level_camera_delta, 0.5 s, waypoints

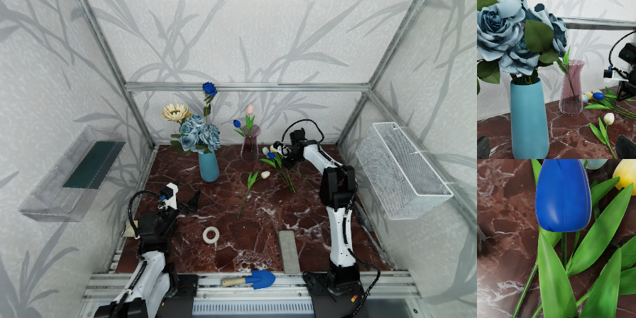R 249 824 654, -23 91 33, 69 -9 72, 3. L -191 641 392, 45 -10 89, 89 0 -45, 95. Camera 882, 0 77 64, 100 0 0

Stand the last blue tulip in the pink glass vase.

R493413517534501516497 L500500500500500500500
